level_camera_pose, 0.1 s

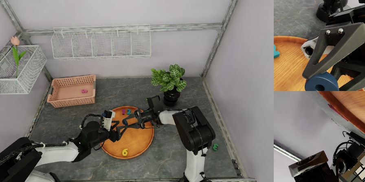R -71 760 422, -96 23 -17, 28 65 -71, 39. L -95 749 402, 70 33 63, 71 -33 -62, 62. Camera 876, -1 76 64, 100 2 0
R482690355404523483528565429039 L476687350570533563571467438062

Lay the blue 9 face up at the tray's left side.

R482690355404523483528565429035 L479687353571531564571467438063
